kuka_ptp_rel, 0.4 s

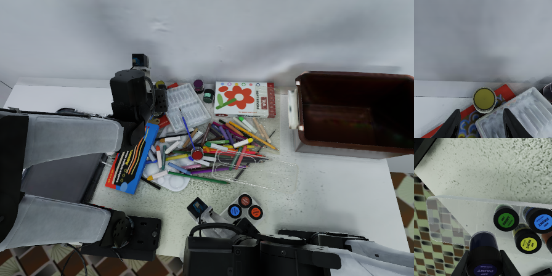R joints 91 68 41 -50 0 42, -4 -16 81, -1 23 -97, 75 -64 -16, 34. L joints -9 93 28 32 -10 -6, 393 209 67, 84 4 -54, 4 -100 -1, 49. Camera 50 2 557, 36 8 -93, 8 -100 -5

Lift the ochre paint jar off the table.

R: PTP_REL {A1 1.05, A2 3.94, A3 1.82, A4 0.06, A5 0.16, A6 0.12}
R: GRIP(23.5)
L: PTP_REL {A1 0.39, A2 3.11, A3 3.11, A4 -0.85, A5 1.32, A6 0.04}
L: GRIP(50.5)
